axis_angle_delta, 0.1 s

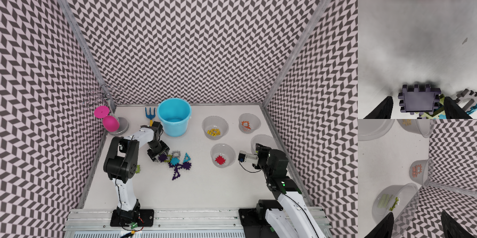R 276 -319 157, 87 -8 -49, 48 -3 87, 63. L 310 185 20, -9 -21 -97, 61 -79 12, 68. Camera -103 74 892, 63 1 -78, 0 -100 -1

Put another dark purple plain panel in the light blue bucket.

right position: 0.0 -0.1 0.2; rotation: -0.03 -0.92 -0.38 0.7; gripper: 6.4
left position: -0.2 -0.3 -0.3; rotation: -0.32 0.76 -0.56 0.9; gripper: 6.9
